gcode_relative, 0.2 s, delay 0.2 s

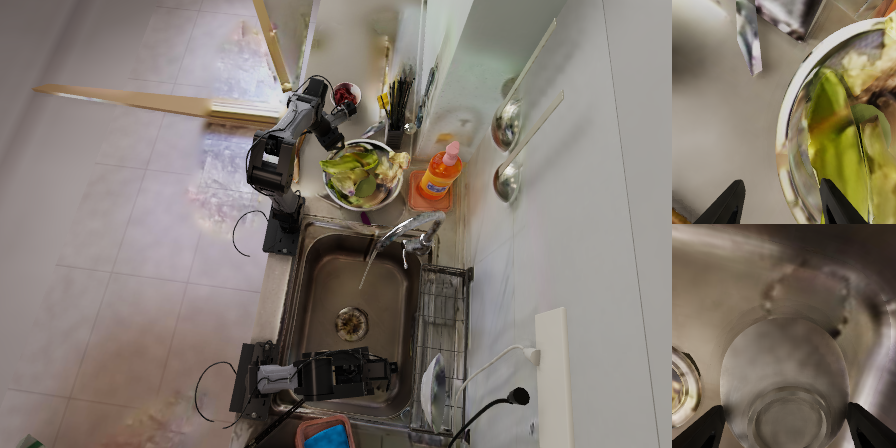R 289 -167 74, 24 4 -97, 24 -97 2, 89. L 113 501 318, 45 16 -88, 57 -81 15, 56. Camera 203 -189 1428, -5 35 -94, 99 14 0

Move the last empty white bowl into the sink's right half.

T1 G91 G1 X0.2 Y1.4 Z0.4 A0.1 B-0.4 C0.3 S92.0
T2 G91 G1 X0.0 Y0.0 Z0.0 A0.0 B0.0 C0.0 S56.9
